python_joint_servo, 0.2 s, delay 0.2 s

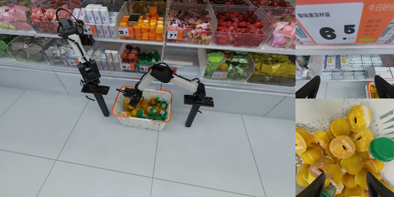R joints 90 157 102 -22 14 15, 39 105 206, 23 21 -95, 94 -30 17, 74. L joints 41 40 65 -67 34 26, 192 442 686, 83 -2 -55, -2 -100 1, 94. Camera -677 -130 1198, 62 10 -78, 15 -99 -1
right.servo_j([1.570, 2.740, 1.785, -0.391, 0.239, 0.255])
right.gripper.move(0.074)
left.servo_j([0.713, 0.701, 1.129, -1.164, 0.593, 0.455])
left.gripper.move(0.094)

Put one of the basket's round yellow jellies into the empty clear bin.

right.servo_j([1.573, 2.860, 1.906, -0.298, 0.295, 0.127])
right.gripper.move(0.075)
